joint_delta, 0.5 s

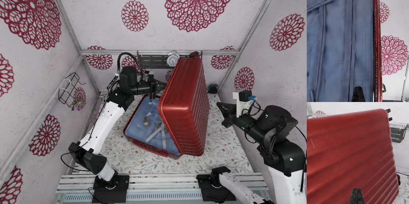R joints 10 49 88 -50 -15 -2, 208 -215 478, 88 44 -18, 44 -90 0, 0. L joints -26 92 104 -19 50 -87, 320 -3 485, 22 -97 -7, 4 -7 100, 0. Camera -128 71 891, 65 -2 -76, -1 -100 1

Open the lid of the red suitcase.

R505497499502507503500 L499508499513487496500
